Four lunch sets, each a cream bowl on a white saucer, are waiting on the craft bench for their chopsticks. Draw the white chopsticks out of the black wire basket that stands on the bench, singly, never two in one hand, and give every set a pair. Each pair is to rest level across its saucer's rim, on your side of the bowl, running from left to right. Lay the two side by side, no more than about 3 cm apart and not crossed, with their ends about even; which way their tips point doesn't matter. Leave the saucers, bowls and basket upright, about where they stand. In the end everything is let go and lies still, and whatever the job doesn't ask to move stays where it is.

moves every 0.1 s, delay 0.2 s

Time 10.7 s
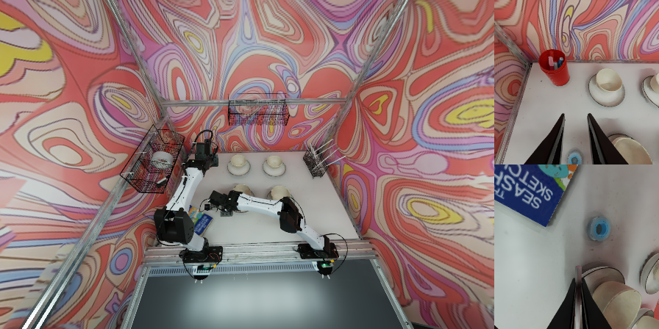C549 R464708338474591533496465593007 L446657394497562578600498505030

R501519516 L500498500
R501514510
R501511506
R502510504
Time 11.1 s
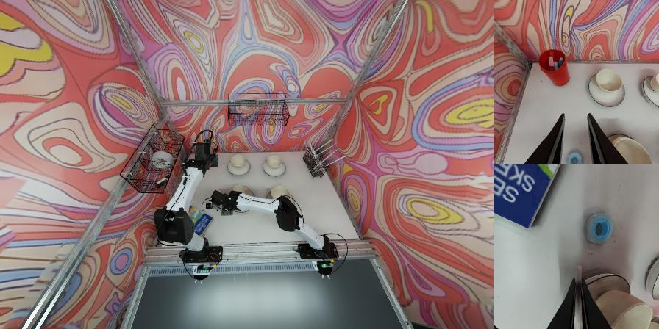C549 R464713343473590534498464593007 L446657394497562578600498505030

R502510503
R503510503
R503510502
R503510502
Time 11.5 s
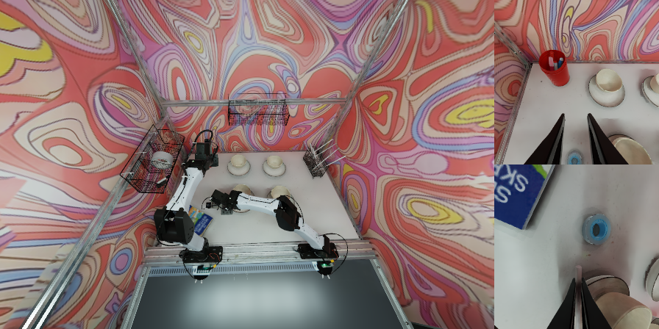C549 R463713344472590535498463593007 L446656394497562578600498505030

R503510502
R503509502
R503509502
R503508502
R503508502
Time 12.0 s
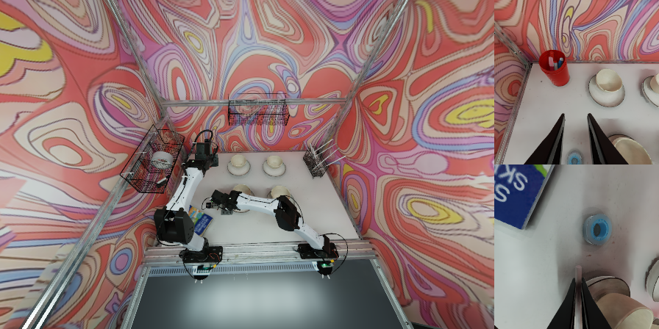C549 R463713344472590535498463593007 L446656394497562578600498505030

R503508502
R503508502
R503508502
R503508500
R502506500
R501503500
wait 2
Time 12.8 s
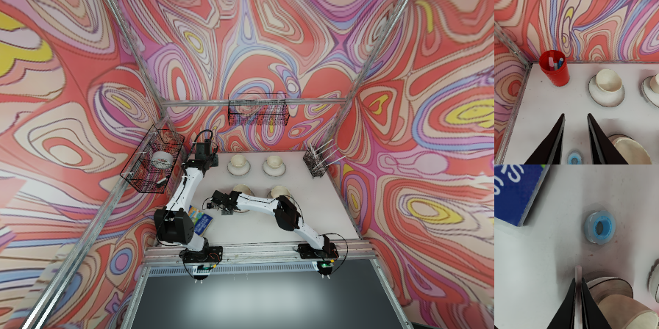C549 R464715344473590534498464593007 L446656394497562579600498505030

hold
R500500500499500500518
R500501500499500500518
R500500500499500500515
hold
